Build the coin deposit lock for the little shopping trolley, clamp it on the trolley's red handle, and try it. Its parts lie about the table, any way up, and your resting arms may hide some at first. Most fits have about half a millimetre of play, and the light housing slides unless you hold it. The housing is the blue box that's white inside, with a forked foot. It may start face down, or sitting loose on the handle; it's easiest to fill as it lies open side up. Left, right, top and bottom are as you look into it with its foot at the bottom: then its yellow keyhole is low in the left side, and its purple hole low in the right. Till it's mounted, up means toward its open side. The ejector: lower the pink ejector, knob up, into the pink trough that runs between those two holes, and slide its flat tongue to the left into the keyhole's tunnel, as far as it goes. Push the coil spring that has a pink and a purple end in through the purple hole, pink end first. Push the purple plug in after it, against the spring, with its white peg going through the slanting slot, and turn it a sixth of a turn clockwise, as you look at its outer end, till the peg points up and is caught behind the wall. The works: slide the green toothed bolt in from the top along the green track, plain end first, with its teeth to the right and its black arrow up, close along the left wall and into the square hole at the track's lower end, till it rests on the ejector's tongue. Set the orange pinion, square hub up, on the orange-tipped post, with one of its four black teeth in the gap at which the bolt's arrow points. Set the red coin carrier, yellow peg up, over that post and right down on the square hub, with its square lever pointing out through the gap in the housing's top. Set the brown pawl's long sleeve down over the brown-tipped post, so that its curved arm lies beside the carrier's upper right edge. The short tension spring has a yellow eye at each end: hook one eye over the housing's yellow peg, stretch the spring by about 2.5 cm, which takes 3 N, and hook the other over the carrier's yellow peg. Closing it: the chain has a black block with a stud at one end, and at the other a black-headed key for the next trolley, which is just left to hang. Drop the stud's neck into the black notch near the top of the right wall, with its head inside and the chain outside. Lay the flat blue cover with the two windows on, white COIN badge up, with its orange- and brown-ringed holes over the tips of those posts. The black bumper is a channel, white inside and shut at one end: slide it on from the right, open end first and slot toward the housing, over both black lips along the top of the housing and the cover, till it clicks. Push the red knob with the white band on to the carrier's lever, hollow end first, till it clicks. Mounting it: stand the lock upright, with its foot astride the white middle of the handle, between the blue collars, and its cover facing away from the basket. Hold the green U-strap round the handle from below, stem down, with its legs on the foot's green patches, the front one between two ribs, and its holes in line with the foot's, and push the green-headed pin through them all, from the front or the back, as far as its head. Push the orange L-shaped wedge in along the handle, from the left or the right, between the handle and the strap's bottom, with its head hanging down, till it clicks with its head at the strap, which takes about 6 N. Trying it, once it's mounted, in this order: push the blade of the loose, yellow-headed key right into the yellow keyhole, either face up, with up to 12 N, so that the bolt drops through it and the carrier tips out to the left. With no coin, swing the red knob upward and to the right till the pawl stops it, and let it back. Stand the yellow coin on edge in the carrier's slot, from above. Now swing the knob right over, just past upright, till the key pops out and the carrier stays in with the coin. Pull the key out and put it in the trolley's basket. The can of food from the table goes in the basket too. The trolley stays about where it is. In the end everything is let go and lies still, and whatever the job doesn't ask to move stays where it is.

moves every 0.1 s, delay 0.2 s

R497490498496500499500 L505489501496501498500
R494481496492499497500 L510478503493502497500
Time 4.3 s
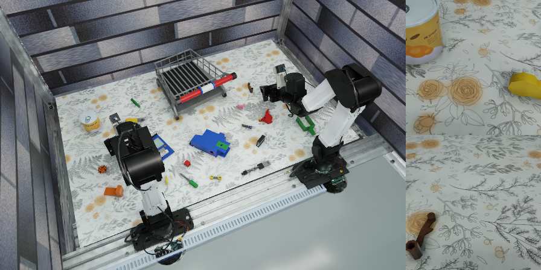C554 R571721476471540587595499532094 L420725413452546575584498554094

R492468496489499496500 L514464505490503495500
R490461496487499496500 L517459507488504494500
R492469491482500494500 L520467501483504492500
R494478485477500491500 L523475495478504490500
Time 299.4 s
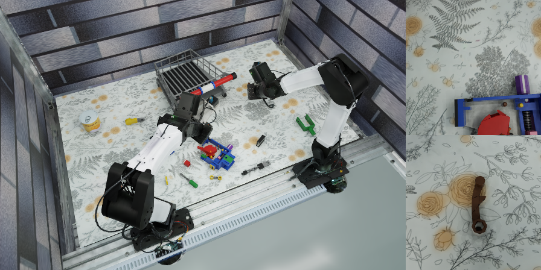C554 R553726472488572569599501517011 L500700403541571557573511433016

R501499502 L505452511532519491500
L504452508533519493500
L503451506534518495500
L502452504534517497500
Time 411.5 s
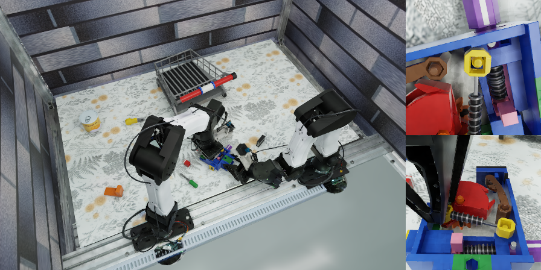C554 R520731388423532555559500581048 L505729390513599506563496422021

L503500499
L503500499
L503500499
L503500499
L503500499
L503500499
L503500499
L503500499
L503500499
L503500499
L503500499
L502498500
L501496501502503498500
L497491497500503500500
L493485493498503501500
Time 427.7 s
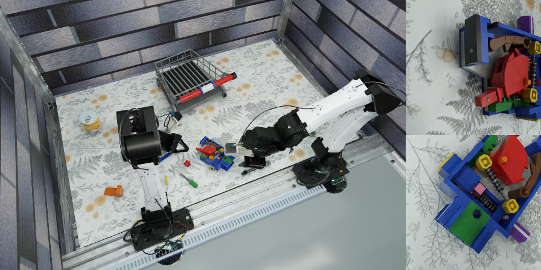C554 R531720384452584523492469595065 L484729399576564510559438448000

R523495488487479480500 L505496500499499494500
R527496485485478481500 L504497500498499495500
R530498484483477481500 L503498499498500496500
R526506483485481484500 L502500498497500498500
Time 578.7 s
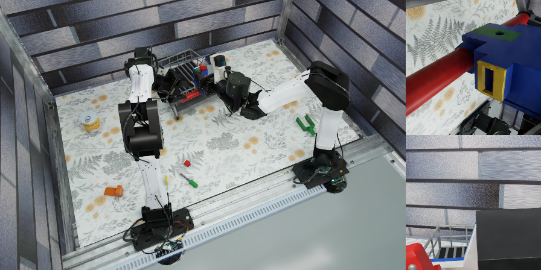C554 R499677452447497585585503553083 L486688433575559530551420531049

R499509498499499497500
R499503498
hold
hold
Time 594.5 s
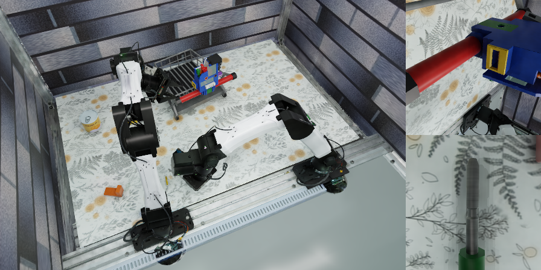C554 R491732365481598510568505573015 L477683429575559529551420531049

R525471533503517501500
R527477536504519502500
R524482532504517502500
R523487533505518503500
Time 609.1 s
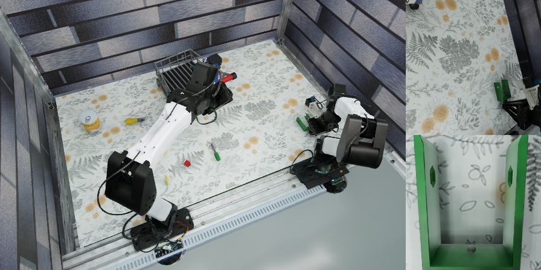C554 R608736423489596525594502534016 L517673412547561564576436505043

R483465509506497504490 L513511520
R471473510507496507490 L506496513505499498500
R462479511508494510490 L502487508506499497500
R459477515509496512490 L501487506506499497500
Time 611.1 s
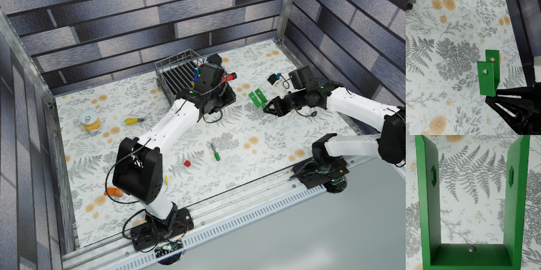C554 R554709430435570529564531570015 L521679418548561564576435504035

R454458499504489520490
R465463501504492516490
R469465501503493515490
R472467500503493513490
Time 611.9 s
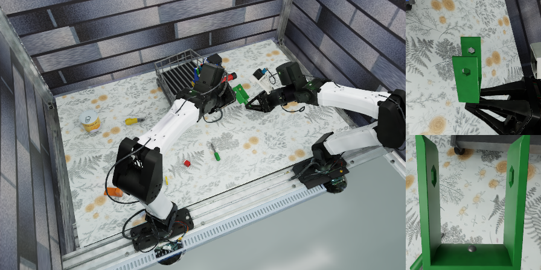C554 R537701428419557517546543578015 L521679418548560564576435504035

R481473501503495510490
R482473501503495510490
R482474500503495510490
R484475501503496509490
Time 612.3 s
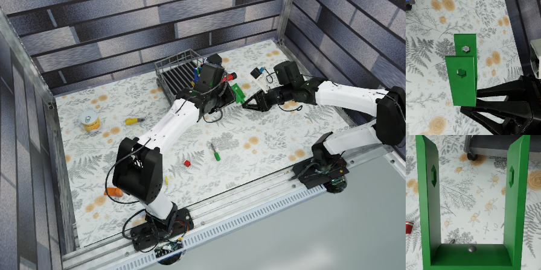C554 R534699427417554514542545579015 L521679418548560564576435504035

R486476502503497508490
R488477503503497507490
R489478503504498507490
R490480502504498507490
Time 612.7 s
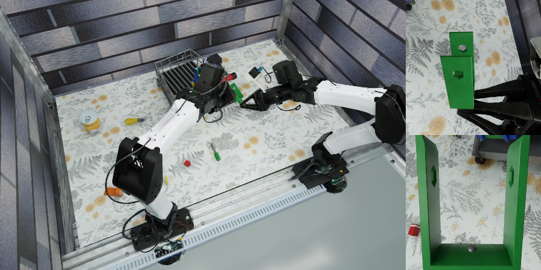C554 R533698426416552512540546579016 L521679418548560564576435504035

R491481502504498506490
R492482503503498505490
R495487502502499504490
R497494501
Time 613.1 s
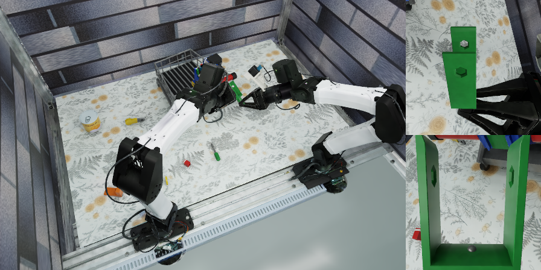C554 R531694427413549512537546581016 L521679418548560564576435504035

hold
R501503499
R501504499
R501504499
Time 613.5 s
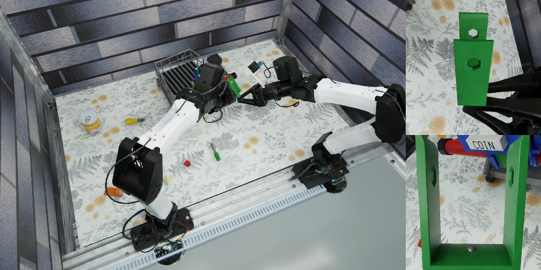C554 R530692427412546512535546582016 L521679418548560564576435504035

R501504499
R501504499
R501504500
R501504500
R501503500
R501503500
R501503500
R501503500
R501502500
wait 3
L505505508
L510509514501501499500
L513512519
L513515519
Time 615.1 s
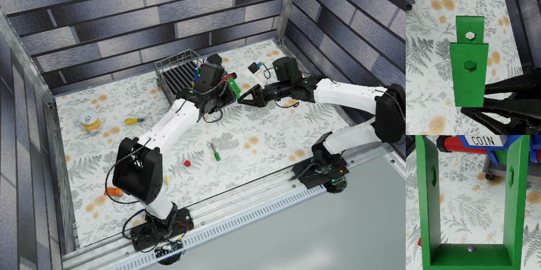C554 R530693427412547512535546581016 L522679419548560564576435504035

L511513517
L509509514
L509508513
L508508511
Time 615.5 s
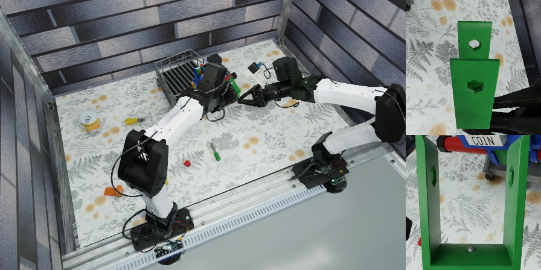C554 R530693427412547512535546581016 L524683423548561564576436505035

L508510510
L508511509
L509513509499500500500
L508513508
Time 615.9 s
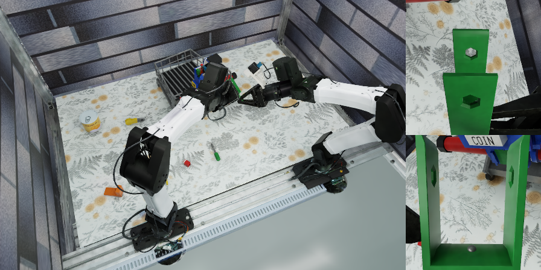C554 R530693427412547512535546581016 L525683425548560564576435504035

L507511506
L506507505
L506504504
L506504504
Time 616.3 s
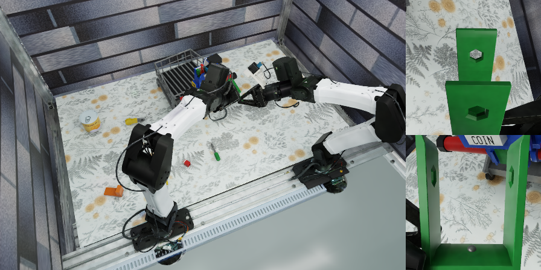C554 R530693427412547512535546581016 L526686425548561564576436504035

L505504504
L503503503
L501502502
hold
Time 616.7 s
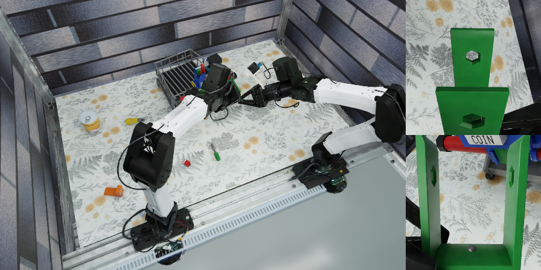C554 R530693427412547512535546581016 L527687426548561563576435504035

hold
hold
hold
hold
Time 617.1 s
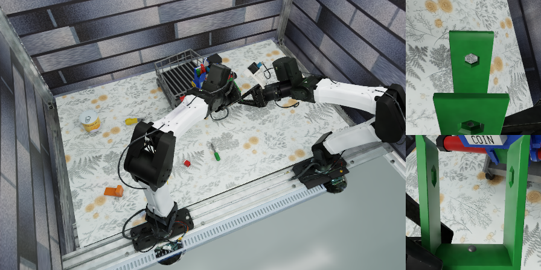C554 R530693427412547512535546581016 L527686427549560564576435504035

L500499499
L500498498
L500498498
L499499498
L499499498
L499499498
L498500498
L498500499
L498501499
hold
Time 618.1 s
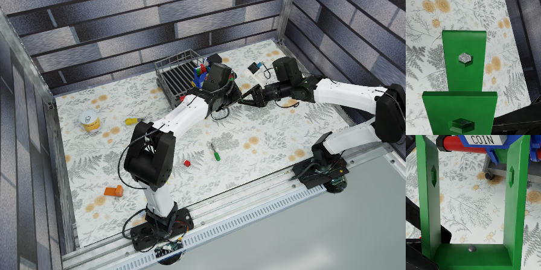C554 R530693427412547512535546581016 L528686426549560564576435504035

hold
hold
hold
hold
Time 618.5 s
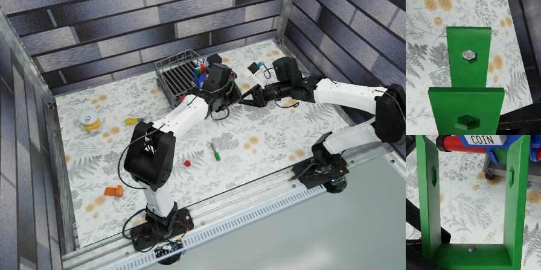C554 R530693427412547512535546581016 L527686426548561563576435504035

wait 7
L500498500501500500480
L500498500501500500480
L500499500501500500489
L501498500501501500492
L500498500501501500492
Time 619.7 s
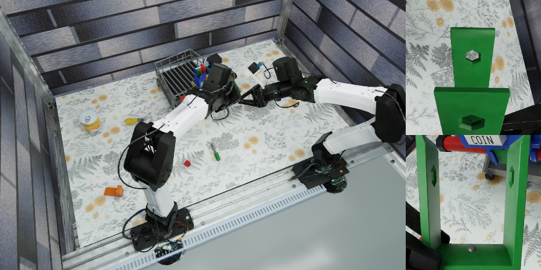C554 R530693427412547512535546581016 L527687426548561563576435505023

L501498500501501500492
hold
L501498500
hold
hold
L501498499
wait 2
R500500500500500500514
R500500500500500500509
R500500500500500500506
hold
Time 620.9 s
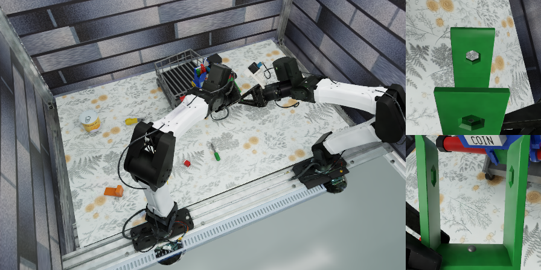C554 R530693427412547512536546581026 L527686426548560564577436503023

L500503501
L500503501
L500503501
L500503501
L500503501
L500503501
L501503500
L501503500
L500503501
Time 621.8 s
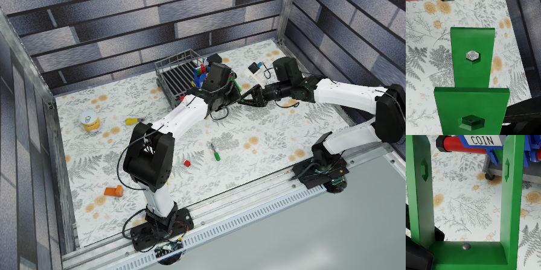C554 R530693427412547512536546581024 L527685426548560564576435503023

L500503501
L500503501
L501503500
L500503500
L500502500
hold
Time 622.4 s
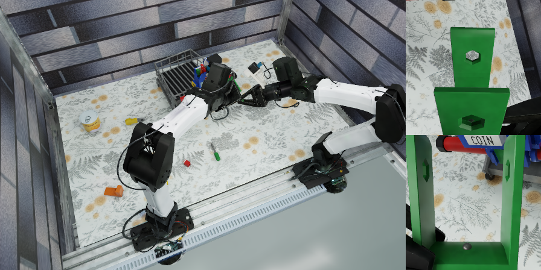C554 R530693427412547512536546581024 L527686426548560564576435503023

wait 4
R513493498
R526486497
R529484495
R524485496507494502500
R517487498513490503500
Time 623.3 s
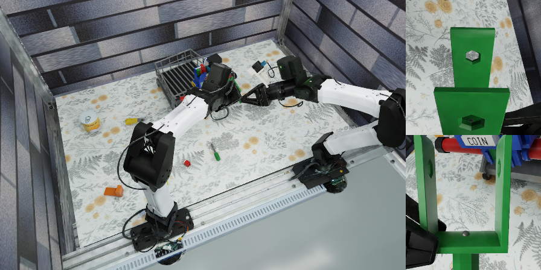C554 R536689427412546515538546581024 L527686426548560564576435503023

R507494506518488505500 L492512494501494505490
R498498511522487506500 L483522489501489511490
R490506516525487507500 L479531488502484516490
R486510521527487508500 L477527491504482517490
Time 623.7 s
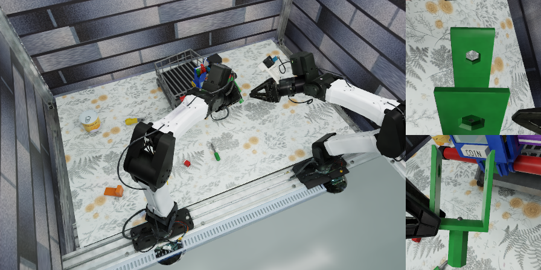C554 R540686430410540516531535588024 L526690425544562564578438506023

R484510525529488509500 L476520498508480518490
R483507527532489510500 L474519503509479519490
R481507528533490511500 L475519505510479520490
R481509528534490511500 L476524506509479520490
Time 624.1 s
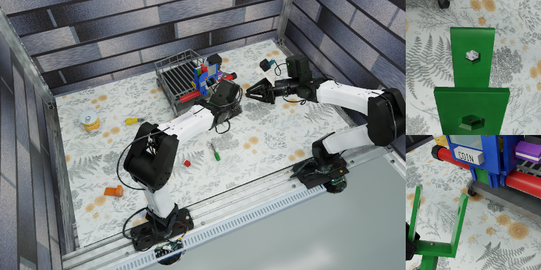C554 R536694437407533515522518596024 L523699422523567571587453516023

R479511529534491510500 L476527505509479521490
R479511529535492510500 L476525505509479521490
R485503520528493509500 L480515504509484516490
R483503519526494508500 L481510503509486515490
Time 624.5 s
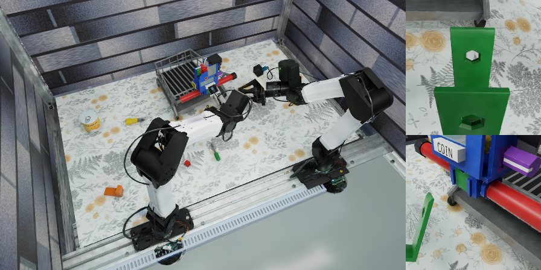C554 R530702447404524515514494599024 L519708423499564577591468528023

R480503520525495508500 L482508503509486515490
R477511525523495507500 L484511502509487516490
R483506518517496506500 L485516502509486518490
R490495508513497505500 L485514504511485520490
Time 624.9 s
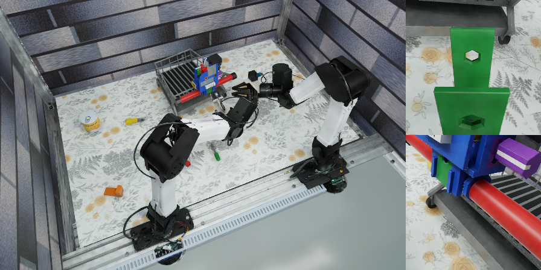C554 R525709454403517515511477597024 L517712425483558580591478535023

R495488500510497504500 L486512506513484521490
R496491499507498503500 L489508508515484522490
R496495498504498502500 L492502517517485521490
R497497498503498501500 L494499524518485520490
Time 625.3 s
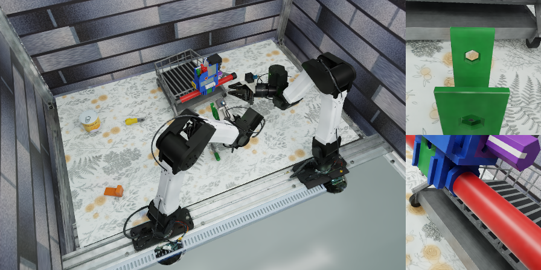C554 R524708457402513516511469594024 L515721426464547581590493544023

R497499498 L487497530514489515490
R498501499 L480494530510492511490
R499502499 L477490525506494508490
R500503500 L477490523504495506490
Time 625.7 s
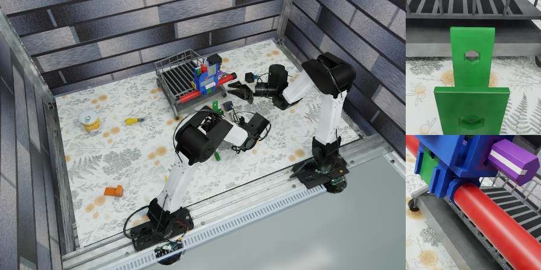C554 R523707457402511515510466593024 L515724434453532582587498550023

R500503500 L483495518502497506490
R500503500 L486497515501498505490
R500503500 L489498511500499505490
L491499509499499504490
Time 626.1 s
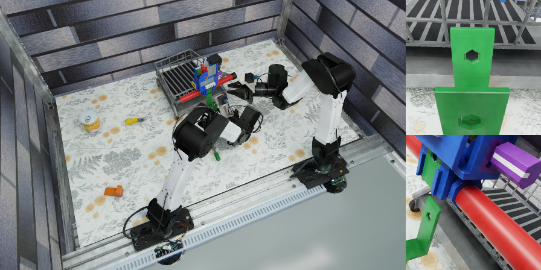C554 R523707456402511514510466593024 L509722441450527582585497553023

L493500508499500503490
L493502508498500503490
L492502509498499503490
L492502509498499503490
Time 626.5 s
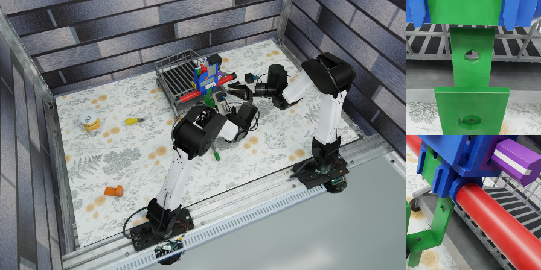C554 R523707456402511514510466593024 L507721444449526582585498553023

L493501509
L494502506
L496502504
L497503502
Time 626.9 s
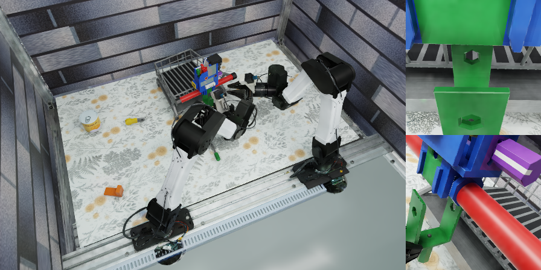C554 R523707456402511514510466593024 L506721446449526582584498554023

L497503501
L497502501
L497503501
L497502501
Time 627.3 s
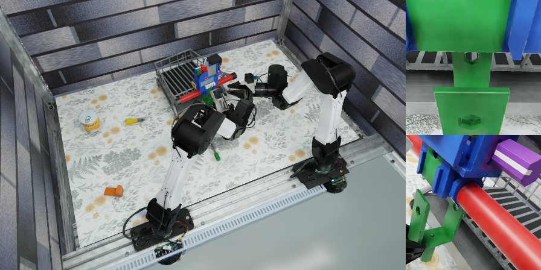C554 R523707456402511514510466593024 L506721446449526582585498553023

L497502500
L498501499
hold
hold
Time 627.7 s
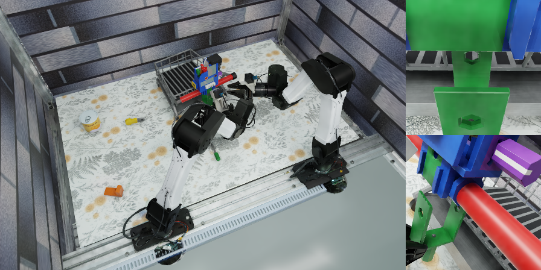C554 R523707456402511514510466593024 L505721447449526582585500553023

hold
hold
hold
hold
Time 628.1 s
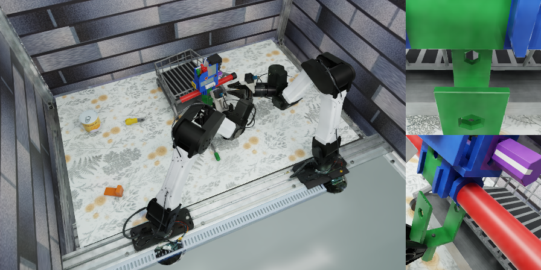C554 R523707456402511514510466594024 L505722447448526581585500553023

hold
L499497498
L498494497501500501490
L498491497
L498488497
L498489497
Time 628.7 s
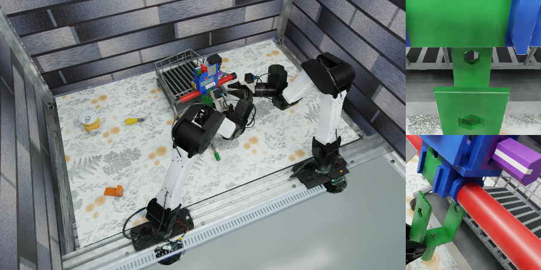C554 R523707456402511514510466594024 L505722447448526581585502553023

L498489497
L498489497
L498489497
L498489497
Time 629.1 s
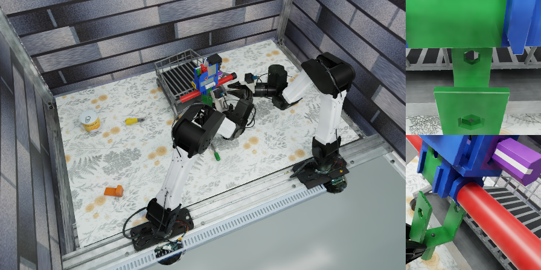C554 R523707456402511514510466594024 L505721447448526581585503553023

L498490497
L499492498
L500496499
hold
hold
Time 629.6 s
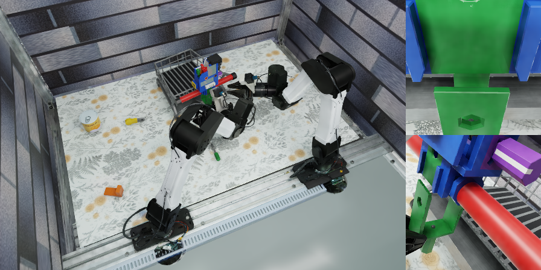C554 R523707456402511514510466594024 L504719446448525581584501554023

hold
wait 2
L502498502502500499490
L503496503
L504494504503500498490
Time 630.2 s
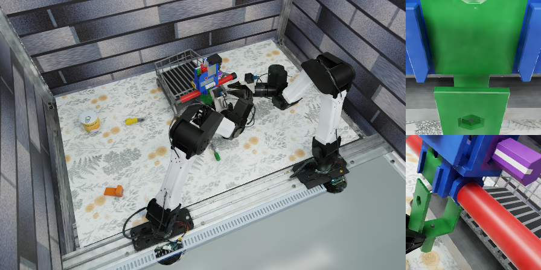C554 R523707456402511514510466594024 L504719446448525581584501554023

L504494504502500498490
L504491504
L503488504
L503488504
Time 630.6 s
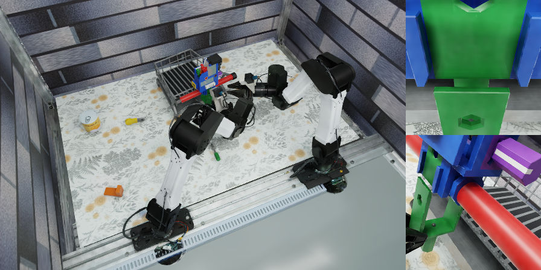C554 R523707456402511514510466594024 L504718446448525582584500554023

L503486503
L504485503
L504486502
L504486502
L504485501501500500490
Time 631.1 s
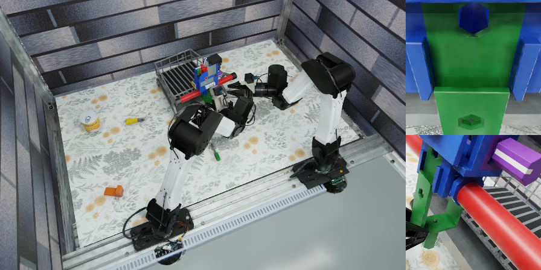C554 R523707456402511514510466594024 L504716446448525582584500554023

L503485501
L503484501
L502484501500500500490
L500500500
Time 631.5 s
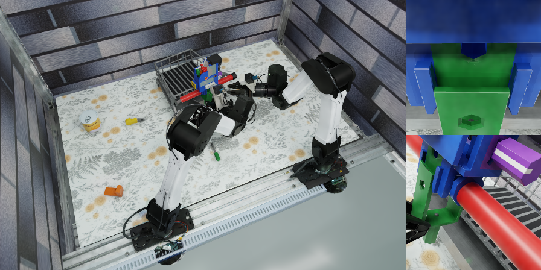C554 R523707456402511514510466594024 L504714446448525582584501554023

L500500500500500500490
hold
hold
L500496502
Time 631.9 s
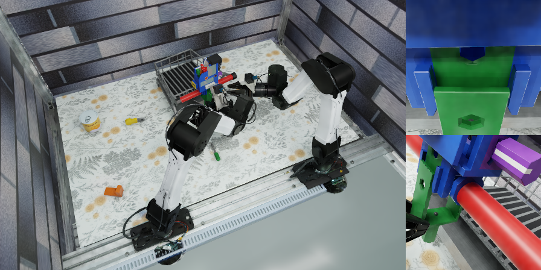C554 R523707456402511514510466594024 L504714446448525581584502554023

L499493504
L499492505
L501491505
L502489505
L502487505
L502485505
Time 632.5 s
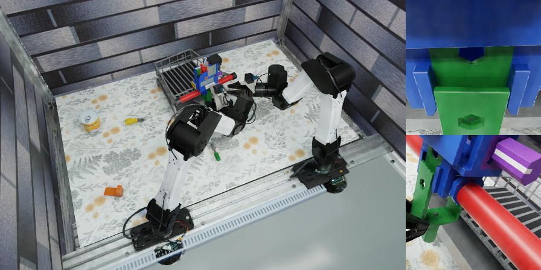C554 R523707456402511514510466594024 L504714446448525581585503553023

L501485505
L502490503
L502494501
L502496501
